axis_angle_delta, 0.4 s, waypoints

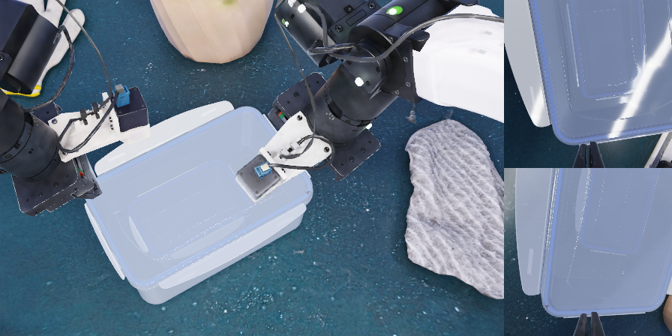R 237 -45 125, 7 34 -94, 70 65 29, 0. L 198 177 123, 11 -33 -94, -91 -40 4, 0. Camera -129 -3 731, 50 1 -86, 2 -100 0

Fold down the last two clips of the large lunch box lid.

right position: -6.2 3.0 1.2; rotation: -0.62 -0.66 0.43 16.0
left position: 5.6 -4.1 1.0; rotation: -0.15 0.31 -0.94 16.0
